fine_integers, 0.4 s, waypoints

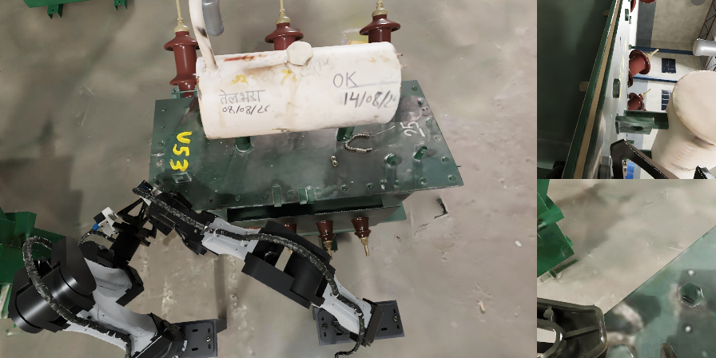R 342 266 17, 54 66 -53, 75 -66 -5, 45. L 332 284 24, 89 -43 -12, 14 1 99, 77. Camera 58 -22 803, 38 -2 -92, -10 -100 -1
34198,26596,1691,-22167,-9702,-11939,4513,33170,28392,2417,14566,9824,7819,7661

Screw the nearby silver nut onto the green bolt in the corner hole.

33858,27232,2691,-19482,-12183,-10692,4572,33170,28392,2817,14642,9522,8112,7618
